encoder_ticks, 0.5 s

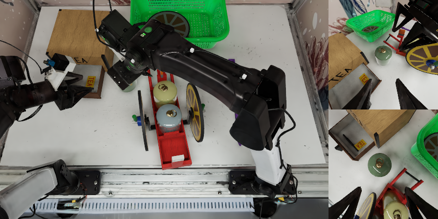R joints 54 125 118 -58 6 7, 328 102 155, 31 28 -91, 70 -71 3, 86. L joints 15 67 38 -29 52 51, 280 247 153, 51 -67 -55, -79 -62 3, 47. Camera -1 0 700, 34 0 -94, 0 -100 0
2661,3468,3386,1389,2111,2133,86,2224,2812,2476,1716,2639,2629,47

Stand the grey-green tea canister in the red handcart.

2646,3530,3428,1444,2058,2056,87,2224,2812,2476,1716,2639,2629,46
